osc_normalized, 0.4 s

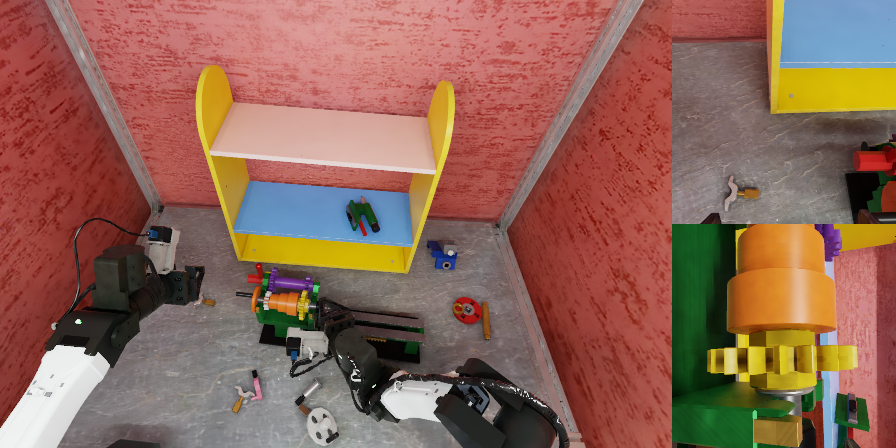R 326 -10 144, 87 45 -22, 27 -3 96, 46. L 336 274 261, 82 -13 -56, -9 -99 9, 63. Camera -60 -33 882, 66 0 -75, 4 -100 3

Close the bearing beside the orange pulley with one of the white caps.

[-0.158, -0.075, 0.068, 0.011, -0.008, 0.003, 0.02, 0.031, 0.046, -0.147, 0.237, 0.138, -0.355, -0.36]
